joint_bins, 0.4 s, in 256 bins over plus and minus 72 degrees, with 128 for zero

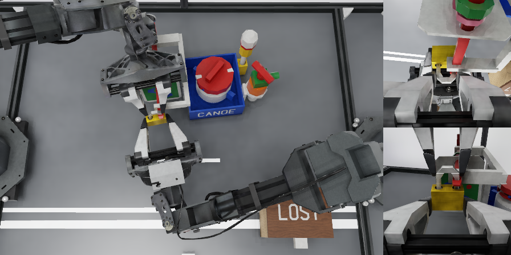R joints 15 52 -13 -85 91 127, 65 64 119, 98 22 -4, 22 -98 -1, 40. L joints 25 14 4 -29 80 -70, 76 66 166, -48 -11 -87, 21 -98 2, 27. Camera -158 -16 821, 29 1 -96, 0 -100 -1

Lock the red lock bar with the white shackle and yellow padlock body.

128 128 128 127 128 128 207 128 128 128 128 128 128 164
